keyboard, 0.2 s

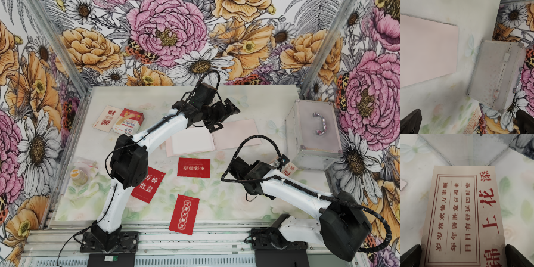R 268 860 361, 54 70 47, 62 5 -78, 89. L 115 782 576, 73 62 28, 60 -78 18, 95. Camera 966, 0 84 54, 100 0 0

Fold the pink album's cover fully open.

R> a14 r6 w4 q8 x4 L> a16 s3 i2 e6 j4
